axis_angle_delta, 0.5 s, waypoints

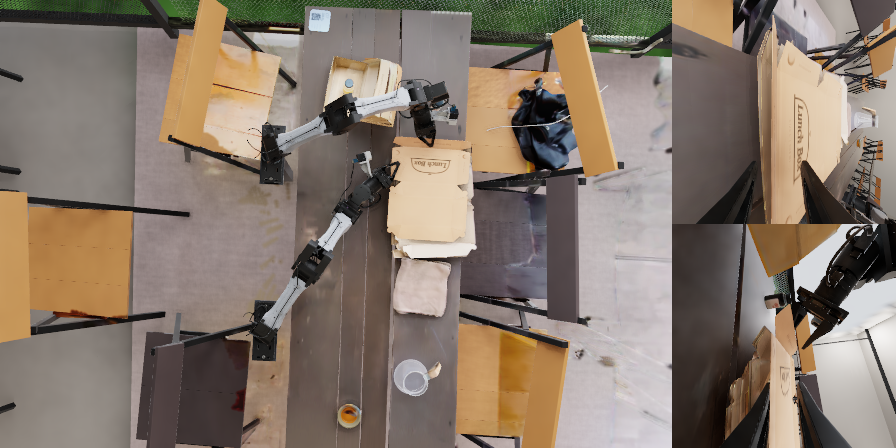R 432 285 62, 72 69 -7, 19 -9 98, 28. L 544 373 81, 38 -62 -68, -2 -74 67, 46. Camera 228 8 1987, 0 3 -100, 100 4 0

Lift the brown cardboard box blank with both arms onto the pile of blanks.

right position: -1.7 -2.5 -0.2; rotation: -0.35 0.45 -0.82 2.1; gripper: 3.0
left position: -1.8 1.3 1.9; rotation: -0.27 0.93 0.24 2.8; gripper: 5.0
